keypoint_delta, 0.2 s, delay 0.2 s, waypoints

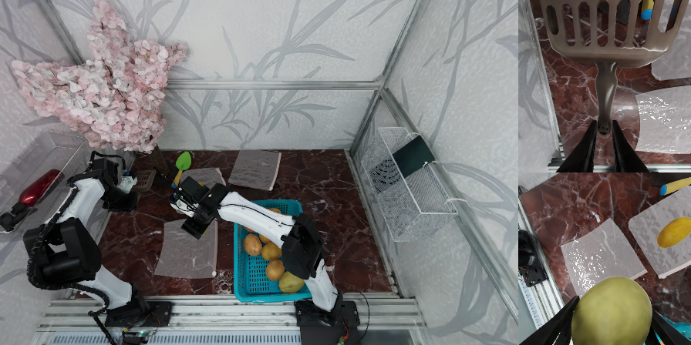R -207 725 364, -42 90 14, 42 5 91, 73. L -477 770 450, -1 98 21, 100 1 -2, 19. Camera 894, 0 78 63, 100 -1 0

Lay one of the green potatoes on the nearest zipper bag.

R478507519500499507495498496 L500501500494499499504500499
